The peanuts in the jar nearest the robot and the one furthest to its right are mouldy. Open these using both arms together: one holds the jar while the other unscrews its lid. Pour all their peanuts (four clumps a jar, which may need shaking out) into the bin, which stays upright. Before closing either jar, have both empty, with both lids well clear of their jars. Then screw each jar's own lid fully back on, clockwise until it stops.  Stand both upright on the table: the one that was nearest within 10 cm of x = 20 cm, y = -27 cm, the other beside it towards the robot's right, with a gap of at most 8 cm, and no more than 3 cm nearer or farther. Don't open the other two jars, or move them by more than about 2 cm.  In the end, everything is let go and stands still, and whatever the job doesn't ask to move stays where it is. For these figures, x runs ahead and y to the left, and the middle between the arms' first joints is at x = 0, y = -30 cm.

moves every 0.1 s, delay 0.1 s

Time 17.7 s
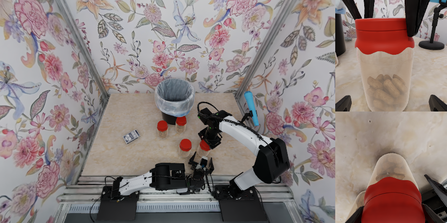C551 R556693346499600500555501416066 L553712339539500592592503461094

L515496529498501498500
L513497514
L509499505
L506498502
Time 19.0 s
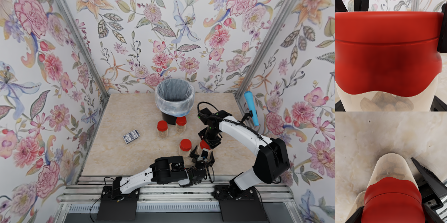C551 R556693346499600500555501416066 L557712348539501592592501461094

hold
hold
L500500500500500500460
L500500500500500500460
L500500500500500500477
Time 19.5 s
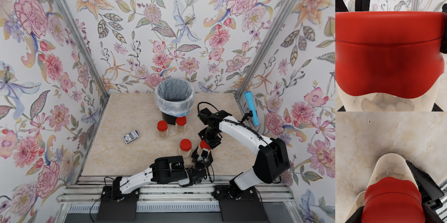C551 R556693346499600500555501416066 L557712348539501592592501461074

L500500500500500500481
L500500500500500500481
L500500500500500500481
R500501500500489500490
R500500500500477500490
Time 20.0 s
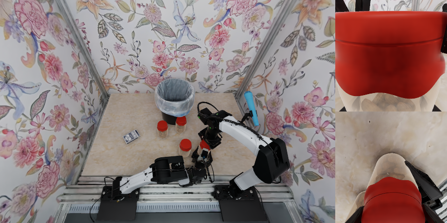C551 R556693346499600500555500416066 L557712348539501592592501461072

R500500500500457500490
R500500500500442500490
R500500500500430500490
R500500500500424500490
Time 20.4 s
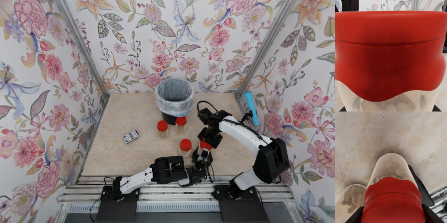C551 R556693346500600500581500441066 L557712348539501592592501461072

R500500500500428500490
R500500500500434501490
R499500500500449501490
R499500500501462501490
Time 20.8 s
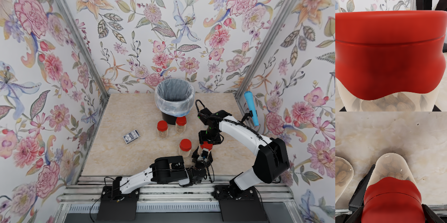C551 R557693346500600499600500503066 L557712348540501592592501460072

R499498500501476501490
R499496500501486501490
R499490500501493501490
R499485500501496501490
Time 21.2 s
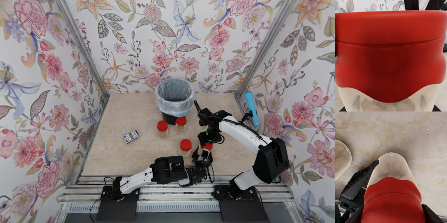C551 R557693346500600499597500526066 L557712348540502592592501460072

R499485500501497501490
R499487501 L498500501
R499491501 L498500501
R498493501 L498500501
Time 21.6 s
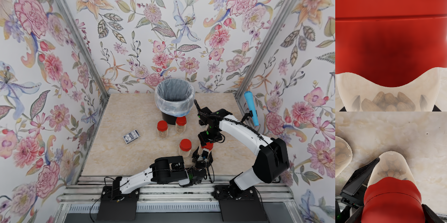C551 R557691345501600499596500528066 L557712348540502591591501460072

R498493501 L498500501
R498493501 L498500501
R498493501 L498500501
R499495501 L498500501
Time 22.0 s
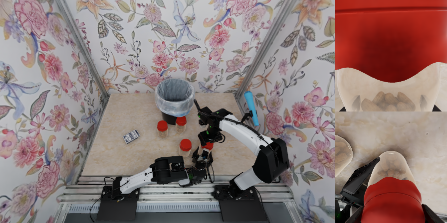C551 R557691345501600499596500529066 L557712348540502591591501460072

R499496501 L498500501
R499497501 L498500501
R498497501 L498500501
R498497501 L498500501
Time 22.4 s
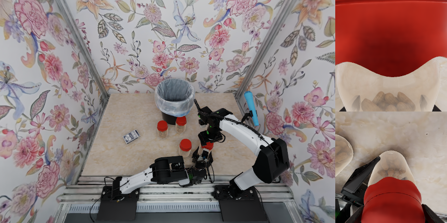C551 R557690345501600499596500530066 L557712348540502591591501460072

R499498501 L498500501
R499499501
hold
hold
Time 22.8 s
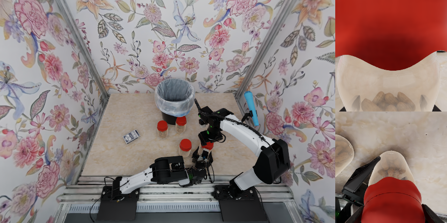C551 R557690345500600500596500530066 L557712348540502592592501460072

hold
R499488501
R499477501
R517471504500505500490
R536474506500509500490
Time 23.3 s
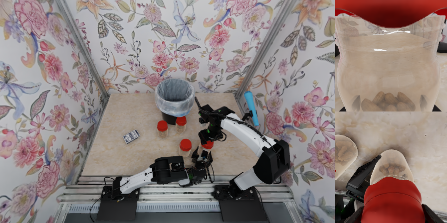C551 R557685346499600500596501529066 L556712349538501593593501462072

R554486510500513500490 L505500497500504500490
R561495514501514501490 L508500495500505500490
R562501517502513501490 L508500494500505501490
R562505520503512501490 L507500495500504501490
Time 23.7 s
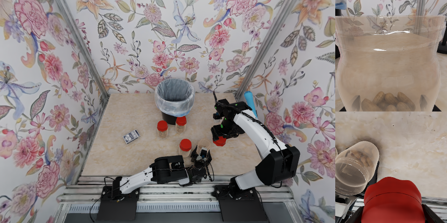C551 R575680347500600498599501512066 L555712350535501594594501465072

R547520518503508501490 L507488495500504501490
R533534517503504501490 L506476496500504500490
R515549516 L505452497
R505555518504498501490 L506428497
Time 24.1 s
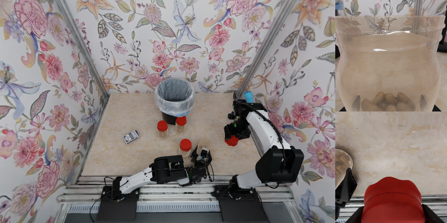C551 R590684347500600496600500500066 L555712349538503593593503462072

R501558521506499501490 L506405499501501496490
R500559523507499501490 L505396501501500495490
R501554524508500501490 L499402509499500494490
R501549524509500501490 L496410517497500494490
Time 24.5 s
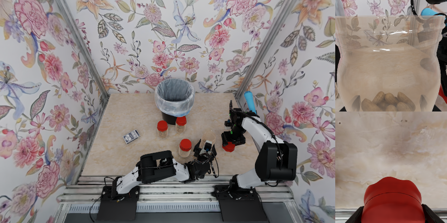C551 R591701346499600492600501501066 L557686349539501592592500461072

R501539524509500500490 L491414530495499490490
R500533522509501501490 L486415538494499487490
R501527520508501501490 L484415541494500484490
R500525517506501501490 L483415540493501483490
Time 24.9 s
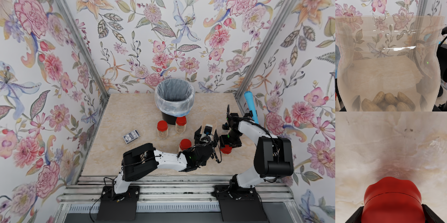C551 R591711348500600495600501502066 L554662358538502593592490463072

R500522515505501501490 L483417541490503478490
R500520513505501501490 L481419543487504473490
R500517511504501501490 L478436544481507463490
R500516511504501501490 L477453544476509455490
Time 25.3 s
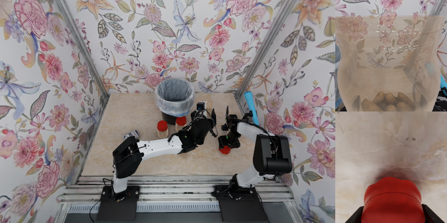C551 R591715349500600497600500502066 L549641374538503592588467465072

R500514511504501501490 L479472541472512449490
R500513509503501501490 L483478538470514446490
R500511508503501501490 L486476535470514443490
R500510508 L488471534471514440490
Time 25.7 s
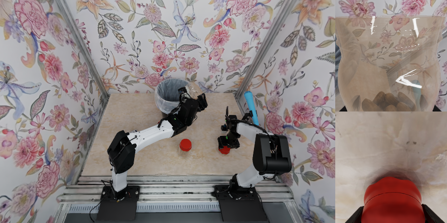C551 R591717350500600498600500502066 L541638392546511588562425477072

R500510508503501501529 L490469533473513441490
R500509507502501501529 L493474533474513444490
R499498506502501501522 L498477525479512454490
R498485505 L501475518485511461490
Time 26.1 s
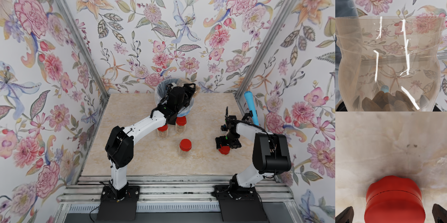C551 R591718351500600498600500501093 L534637405557512582516401503072

R497463504 L531466481497515478490
R496444504 L559458450508520491490
R494429502503500500500 L496456499500502479490
R493426496 L424460558487482463490
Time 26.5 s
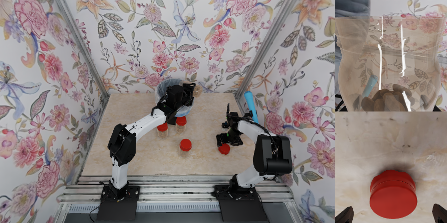C551 R591709353500600500600500501094 L541638402568511573499401516072

R492433488 L461468528499491483490
R492441485496501501500 L535469466519508507490
R494454484496501501500 L525470476514505502490
R494462485496501501500 L467470523500493486490
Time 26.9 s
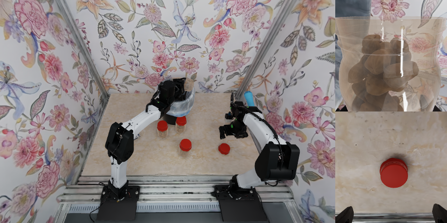C551 R590689354500600503600500502094 L533637409563509577489403520072

R495475488 L478470513510496497490
R495484491 L528470472527506515490
R496491494 L512471485514501503490
R496493496 L462471526496491480490
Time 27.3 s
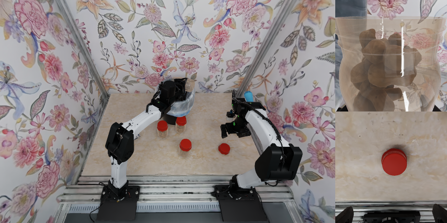C551 R590683351500600499600500501094 L534636409564509577494402516072

R496493499 L479471512505496491490
R496493500 L530471470523507511490
R497493501 L513472484512502501490
R498494501 L462472526495491479490
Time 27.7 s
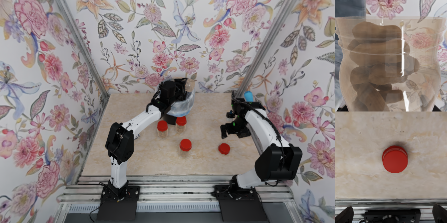C551 R589683350500600498600500501094 L534636409564509576494401516072

R499496500 L479471512501495487490
R499498500 L531471469515506504490
L514472483509502498490
L462472526497491482490
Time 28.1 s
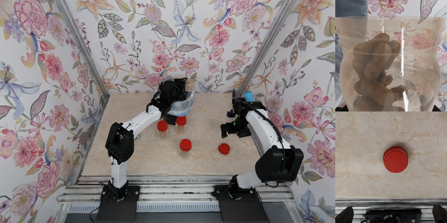C551 R589681350499600500600501501094 L534636408564508576491402518072

L477471513508495495490
L529471470525506514490
L514472483514502503490
L462473526496491480490
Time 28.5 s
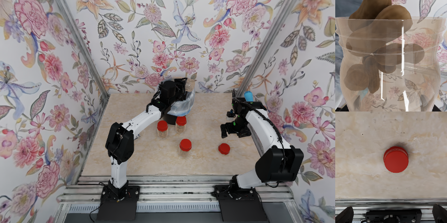C551 R589681350499600500600501501094 L534636408564508576494401516072

L477472513501495488490
L529473470516506506490
L515473482507502495490
L463473525492491476490
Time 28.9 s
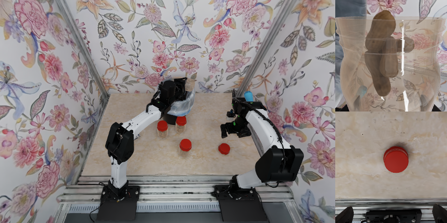C551 R589681350499600500600501501094 L534636408564508576491402517072

L477473513499495486490
L529473470515506505490
L515474482506502495490
L463474525491491476490
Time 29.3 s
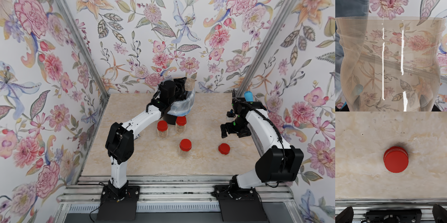C551 R589681350499600500600501501094 L534635408564508577486403521072

L450477538499488487490
L475479520514492506490
L521481483518503512490
L546481465515511510490
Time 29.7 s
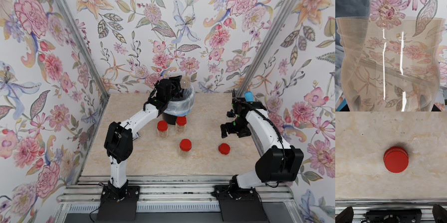C551 R589681350499600500600501501094 L525635416558507581480405523072

L521480483511506504490
L495480503509499501490
L489480508508497499490
L493480504507497498490
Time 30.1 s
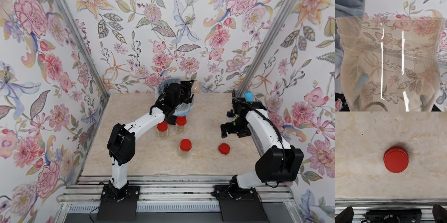C551 R589681350499600500600501501094 L536635407566507575489402519072

L498481501506499498490
L499484500505499498490
L499486499504499498490
L499489499
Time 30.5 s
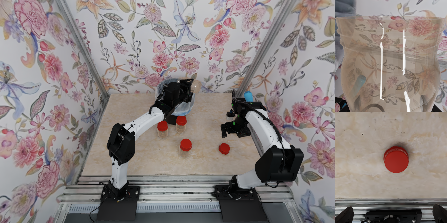C551 R589681350499600500600501501094 L535632408565504576489402514072

L499494499
L500495499
L500497498
L501498498
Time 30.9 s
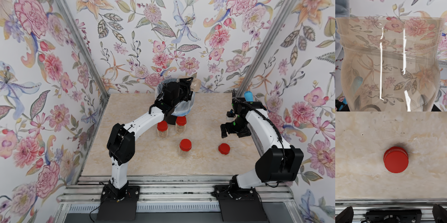C551 R589681350499600500600501501094 L535631408565501576488402512072

hold
hold
L502500493503499506490
L504501487507498513490
L508502475514495525490
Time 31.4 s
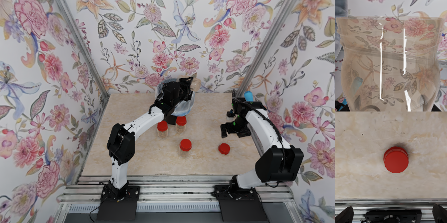C551 R589681350499600500600501501094 L535631409564501577489401510072

L512502463519493535490
L513505455523491544490
L511509455526488549490
L508516459527486554490
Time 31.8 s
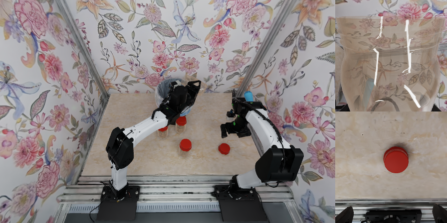C551 R589681350499600500600501501094 L541627396560502580517402489072

L506521462528484556490
L505524462528483558490
L504523460529483558490
L504533457527486552490
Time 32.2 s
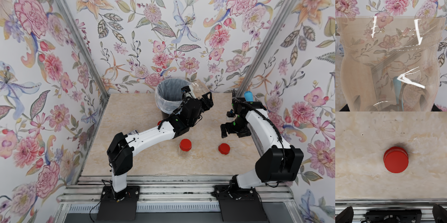C551 R589681350499600500600501501094 L548630381550504586562429467072

L504545456524488546490
L503560458519490537490
L504564462515492528490
L506568464511494522490
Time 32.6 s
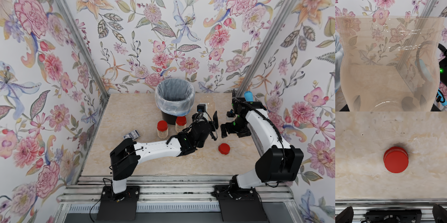C551 R589681350499600500600501501094 L552643365543503590586470460072

L509576465509495520490
L509583467507496519490
L507585469507497517490
L503587479505497513490
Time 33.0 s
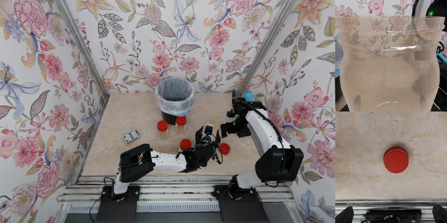C551 R589681350499600500600501501094 L556664352541501591591491459072

L499588487504497509490
L495586495502498505490
L493584498501498503490
L493570499
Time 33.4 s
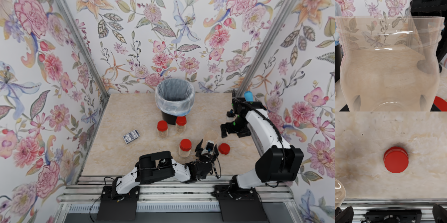C551 R589681350499600500600501501094 L558690347540501592592500460072

L493558499
L494541499
L496531499
L497524499
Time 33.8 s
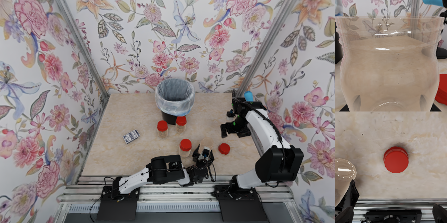C551 R589681350499600500600501501094 L557706347539501592592501461072

L497522500
L497521499499500503490
L497521499499500504490
L497520499499500505490
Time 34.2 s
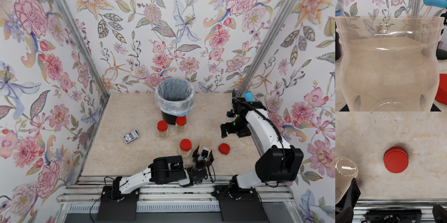C551 R589681350499600500600501501094 L557708348538499592592498462072

L496520499499500505490
L493519492499500505524
L490517484499500505524
L485515470499501506519
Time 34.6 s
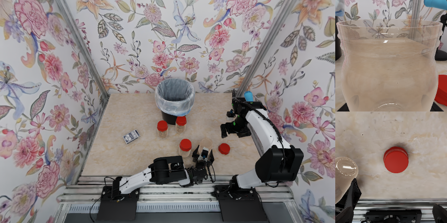C551 R589681350499600500600501501094 L557707347538498592592496462085

L480513459499501507500
R488500499500504499500 L467506456499499506500
R475500498500508499500 L457496458499497503500
R452500496500516500500 L441492473498493501500
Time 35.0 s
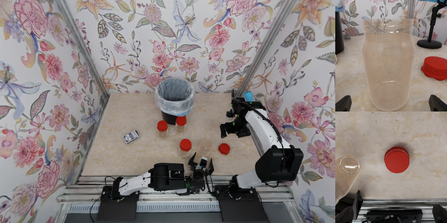C551 R586681350499600500600501501094 L551710334541501591591502459094

R438500494500525500500 L430495486497491501500
R427500493500532500500 L427501497497489501500
R422500493500538500500 L429505504497488500500
R421500493500542500500 L449509512499489500500
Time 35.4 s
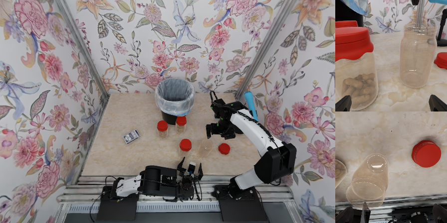C551 R565681349500600500599500488094 L532707328535503594594502465094

R420500493500544500500 L466512519500489500500
R424500494500543500500 L482510515500492500500
R429500494500542500500 L486513511500494503500
R446501494499536499500 L490514504499498505500
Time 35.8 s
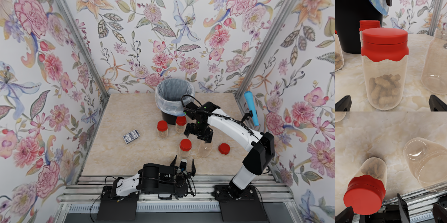C551 R536681347499600501591501458094 L524707332526502597597497474094

R462501493499530498500 L492514502499499506500
R484501494498521498500 L492515502499499506500
R498500495498514497500 L492515502500499507500
R506500496498509497500 L492514501500499507500
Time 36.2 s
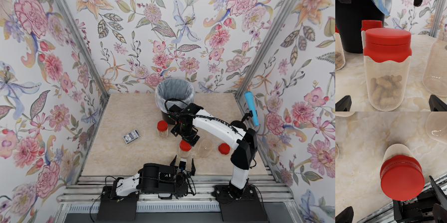C551 R521681346498600501578502438094 L524707332525502597597496475094

R506500497498505497500 L493511501500499506500
R506501498498504497500 L495505501500499504500
R506501498499503497500 L497502501
R505502498499502498500
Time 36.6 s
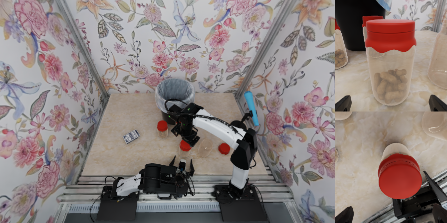C551 R522681346499600501575501434094 L522710333524503597597501475094

R504502499
R503502500
R503502500
R503502500
R502501500
R502502500
R502501501
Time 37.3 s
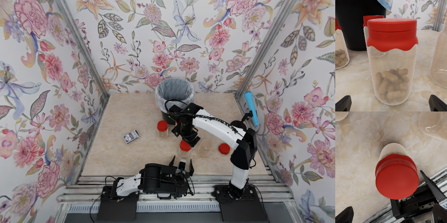C551 R522681345500600500574500433094 L522710333524504597597502476094

hold
hold
hold
hold
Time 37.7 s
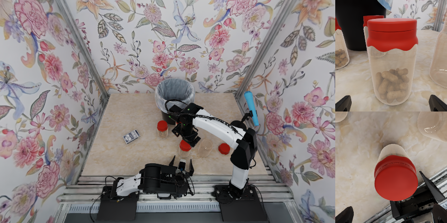C551 R523681345500600500574499433094 L521710333524504597597502476094

hold
R503507501 L506500510
R506515502 L511501520
R506523502 L514502532500496499500
R501523504503499503500 L516502538501495499500
R496516506504498505500 L515502532501495500500
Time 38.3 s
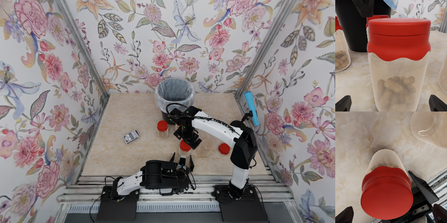C551 R527689344505600495573493432094 L522710340518503598598500482094

R493509507505498506500 L512503525501497501500
R492501508505498506500 L509502513
R493496506505499505500 L508501505
R494493505504499505500 L508501501500503502500
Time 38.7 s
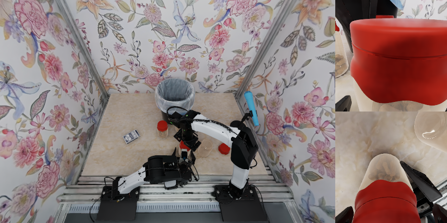C551 R527695345504600496573494432094 L524711348512502599599500488094

R495492503504499504500 L508501500
R496492502503499504500 L508500500
R497492502503499504500 L507500500
R497493502502499503500 L506501500
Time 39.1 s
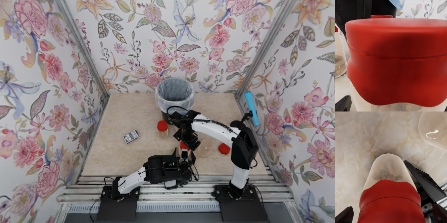C551 R526694345503600498574497432094 L524711348513502599599500487094

R498496501 L504501500
R498499501 L502501500
hold
hold
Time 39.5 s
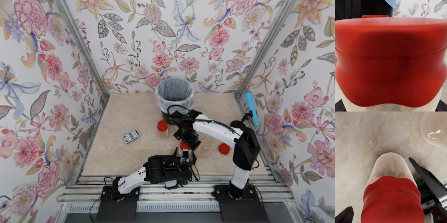C551 R526693346501600500574499433094 L526711348514502599599501486094

hold
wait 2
R499500500500500500460 L500500500500499499460
R499500500500500500460 L500500500500499499460
R499501500500500500472 L500500500500499499476
